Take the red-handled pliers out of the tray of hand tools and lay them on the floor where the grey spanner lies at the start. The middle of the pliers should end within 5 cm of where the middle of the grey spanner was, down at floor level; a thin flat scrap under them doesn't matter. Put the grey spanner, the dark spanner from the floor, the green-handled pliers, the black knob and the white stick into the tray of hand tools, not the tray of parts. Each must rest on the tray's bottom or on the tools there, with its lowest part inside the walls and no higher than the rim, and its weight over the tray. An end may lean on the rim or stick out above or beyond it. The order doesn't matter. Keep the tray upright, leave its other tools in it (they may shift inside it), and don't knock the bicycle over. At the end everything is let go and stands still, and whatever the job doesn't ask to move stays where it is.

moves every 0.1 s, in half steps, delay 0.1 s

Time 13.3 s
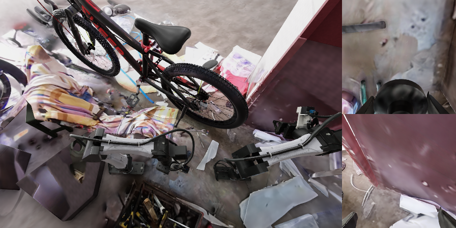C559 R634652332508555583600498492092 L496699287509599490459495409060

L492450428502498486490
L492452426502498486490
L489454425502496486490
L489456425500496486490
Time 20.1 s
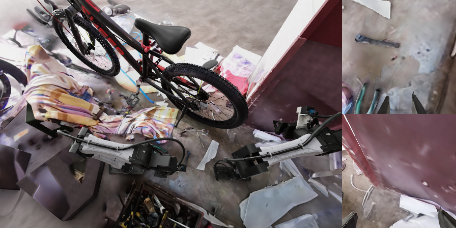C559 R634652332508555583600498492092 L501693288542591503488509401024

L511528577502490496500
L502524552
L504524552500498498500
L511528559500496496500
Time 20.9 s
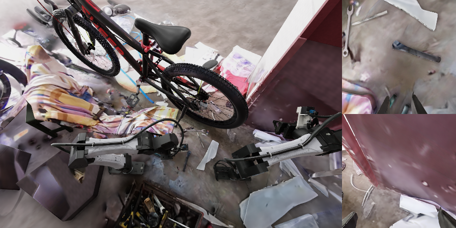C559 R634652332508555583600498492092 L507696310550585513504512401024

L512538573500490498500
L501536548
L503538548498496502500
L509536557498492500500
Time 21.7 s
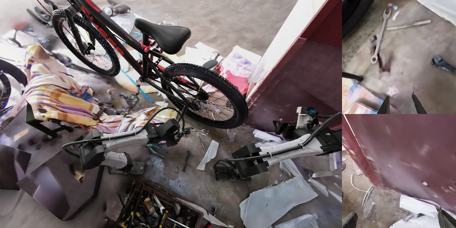C559 R634652332508555583600498492092 L513701332554581524521515403024

L516536573500488496500
L508534549496492500500
L521532544496496500500
L537522546500498496500
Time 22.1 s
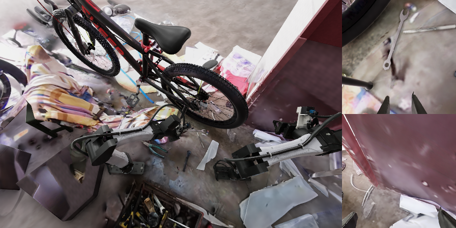C559 R634652332508555583600498492092 L516706342553580528528515405024

L544522549500498496500
L537520544500498498500
L528510533
L523510528
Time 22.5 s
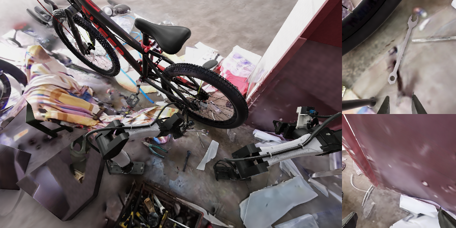C559 R634652332508555583600498492092 L522710348553579530530515406024

L521510526
L521514524
L516514520
L516512520
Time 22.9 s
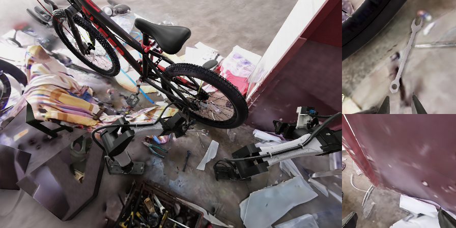C559 R634652332508555583600498492092 L524712350553579530530515406024

L516510520
L516510520
L516510518
L512506517
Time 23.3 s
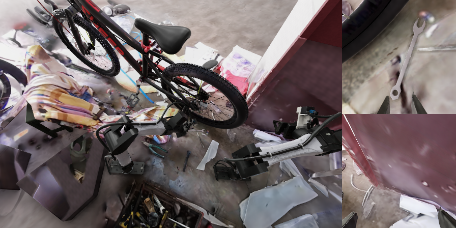C559 R634652332508555583600498492092 L526714351553579530530515406024

L508502513
L508500513
L506500513
L505500511
L505502511
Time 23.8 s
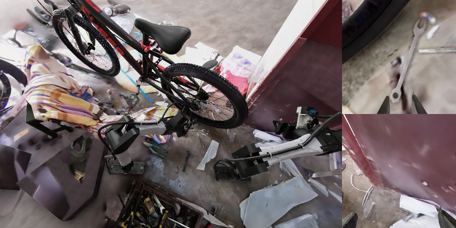C559 R634652332508555583600498492092 L526714352553579530531515406024

L505502507
L504500504
hold
hold
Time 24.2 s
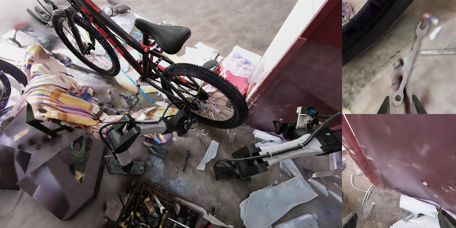C559 R634652332508555583600498492092 L527714353554579530530515406024

hold
hold
hold
L518514502503498490505
L532526502506498483505
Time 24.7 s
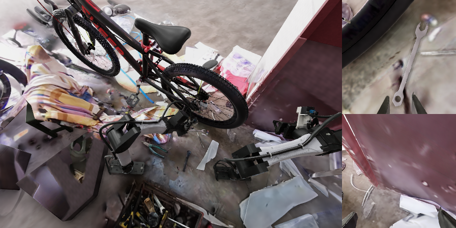C559 R634652332508555583600498492092 L529713354557576531530516406026

L519540494503498490500
L508548485
L506542483494496505500
L512530484496496502500
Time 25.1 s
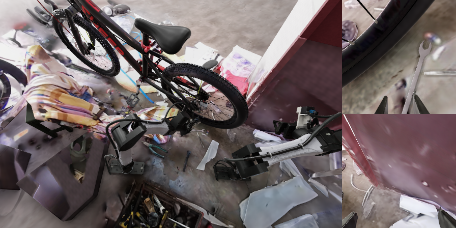C559 R634652332508555583600498492092 L534717356562571533531516406028

L517518488
L517510492
L520504496
L516502496
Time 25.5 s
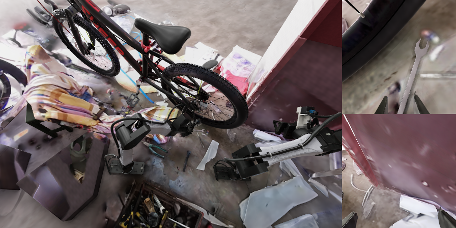C559 R634652332508555583600498492092 L537719355562572532531515406028

L511508495
L507514493
L505514493
L503510492
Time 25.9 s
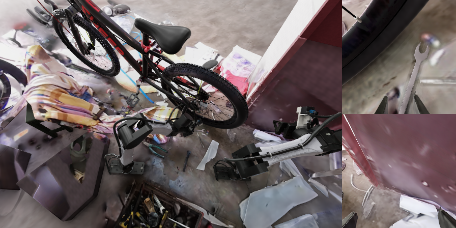C559 R634652332508555583600498492092 L538720355562571532531515406028

L501508492
L501504492
L501506492
L501506492
L499506494
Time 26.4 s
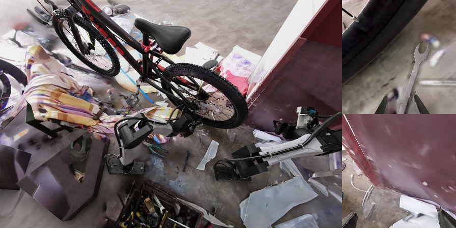C559 R634652332508555583600498492092 L539720354562571533532515406028

L498504498
L496504498
L498504498
L498504498
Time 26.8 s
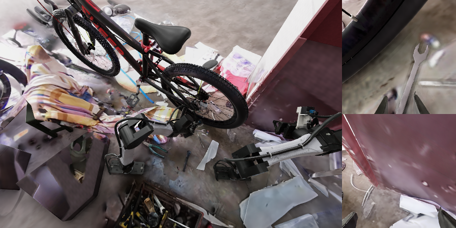C559 R634652332508555583600498492092 L539720355561571534533516407028

L498504496
L498504496
L498504498
L496504498
L498504498
L498504498
L493510495498502500500
L491516489
L489524489
L491526491
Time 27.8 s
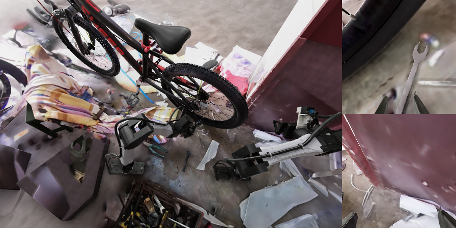C559 R634652332508555583600498492092 L538722354562571534533516407028

L495524494
L495524494
L495524494
L495522494
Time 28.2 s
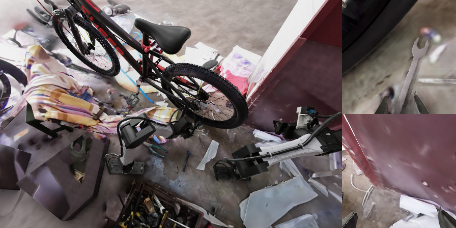C559 R634652332508555583600498492092 L538725354562571534533516407028

L493518495
L491518493
L491518493
L491518491
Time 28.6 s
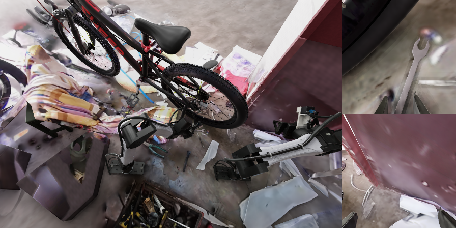C559 R634652332508555583600498492092 L538725354563570534533516407028

L491518493
L491518493
L491516493
L491516493
L491516493
L493516493
L493514493
L493516493
L493514493
L493516493
L493514493
L493514493
L493514493
L493516493496502502471
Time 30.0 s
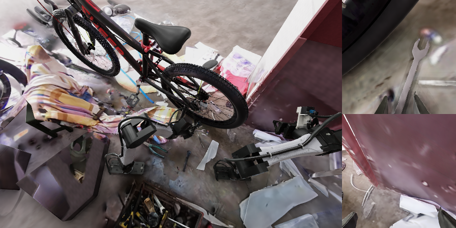C559 R634652332508555583600498492092 L538724354563570534533516407028

L493514493496502502471
L492514497498500504489
L491514495496500504490
L491514495496500504490
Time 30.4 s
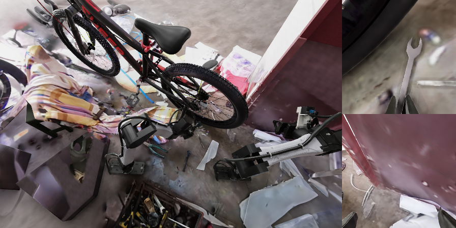C559 R634652332508555583600498492092 L539725354564569534532516407010

L494512497496500502490
L494512497
L494510497
L495512494
L495510494
L495512494
L495510494
L495510494
L495512494
L495512494
L495510494
L493512495
L493512495
L495510494
L493490491
L491468489
L474456469
L463444456
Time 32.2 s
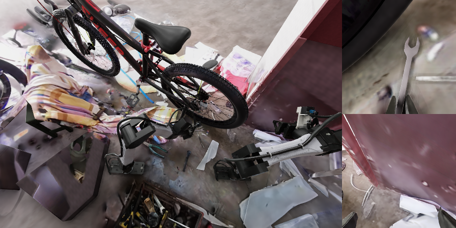C559 R634652332508555583600498492092 L536724352561573532531515406009

L469440455503498494491
L477428454507500491491
L481418454509500489492
L483408454510502485492
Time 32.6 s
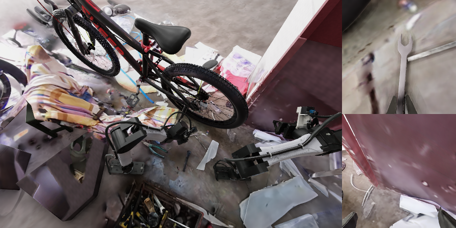C559 R634652332508555583600498492092 L526724340556578526528512405009

L493394457512504483492
L503384457512506479492
L511376454513506476492
L519388472513504476492
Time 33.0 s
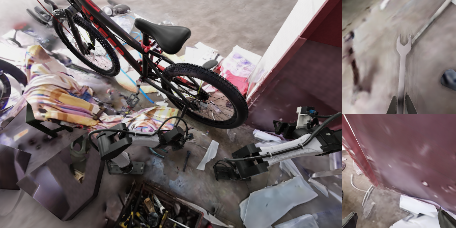C559 R634652332508555583600498492092 L519719328555581522522511403008

L517392470511504477492
L512396462510504479492
L510388449509508477492
L518394466511504475492
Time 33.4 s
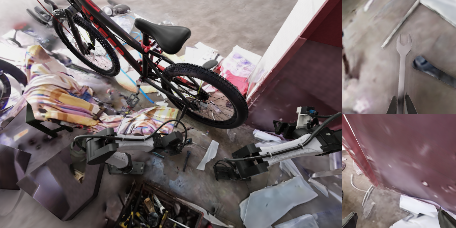C559 R634652332508555583600498492092 L516713318555582517515510402008

L520398462509506475492
L517402454508508479492
L517396440507512477492
L529394458507506471492
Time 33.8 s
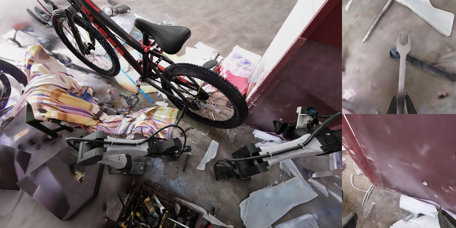C559 R634652332508555583600498492092 L512711307552585512506510401008

L535388458507506469492
L535386450505508471492
L535378438505512469492
L541380455502506466492
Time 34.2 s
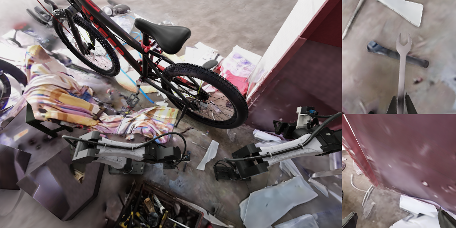C559 R634652332508555583600498492092 L510708296550586507497509400008

L541380453502506466492
L536384444501506470492
L534380428499510470492
L538384445496506468492
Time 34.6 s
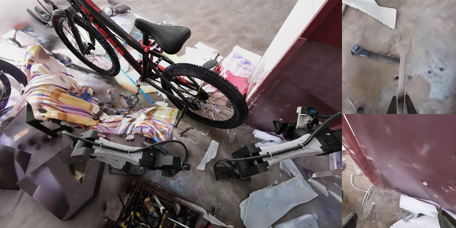C559 R634652332508555583600498492092 L508704285549587502488509401008

L536390446496504468492
L531394436495506470492
L529396420495510472492
L533402440493506473492
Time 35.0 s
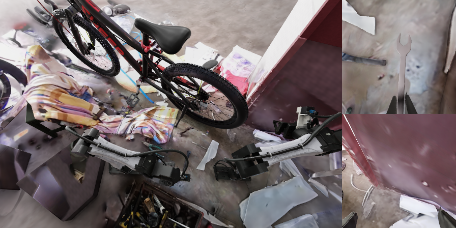C559 R634652332508555583600498492092 L507699274549587498479509403008

L531408438493502473492
L528410430493500473492
L526410414491502473492
L531412434489498473492
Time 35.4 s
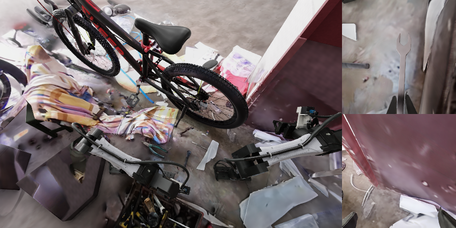C559 R634652332508555583600498492092 L506698263547588495472509404008

L531414434489496473492
L528416424489498473492
L526416408487500475492
L528418428487498475492
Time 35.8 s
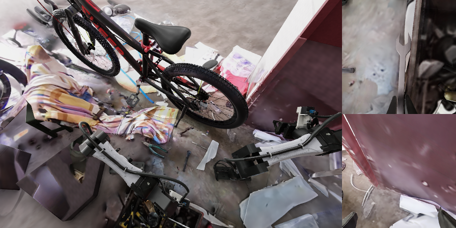C559 R634652332508555583600498492092 L505697255547588499471514405008

L525420419477502476492
L518426407472508481492
L513438406470512483492
L510452408470514485492
